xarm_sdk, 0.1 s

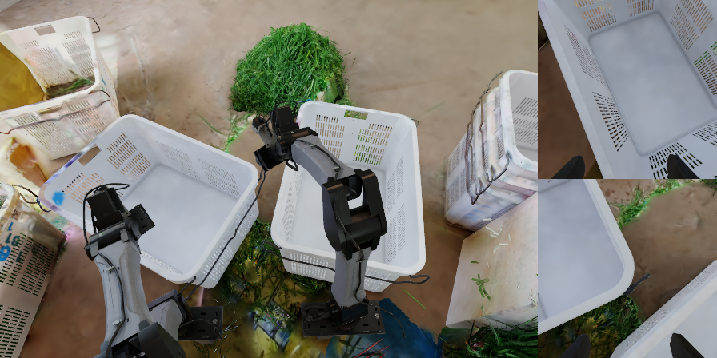R 452 -26 499, 45 35 -82, 58 -81 -3, 62. L 231 345 509, 52 32 -79, 58 -82 5, 62. Camera -112 -24 1230, 55 -1 -84, -3 -100 -1
right.set_servo_cartesian([451.7, -26.3, 498.6, -178.1, -34.8, 34.3])
right.set_gripper_position(574)
left.set_servo_cartesian([231.2, 345.2, 509.1, 176.6, -37.3, 37.2])
left.set_gripper_position(576)

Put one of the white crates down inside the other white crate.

right.set_servo_cartesian([486.2, 12.8, 495.5, -179.6, -40.2, 41.5])
right.set_gripper_position(577)
left.set_servo_cartesian([230.8, 365.2, 501.8, 174.3, -42.8, 45.1])
left.set_gripper_position(570)
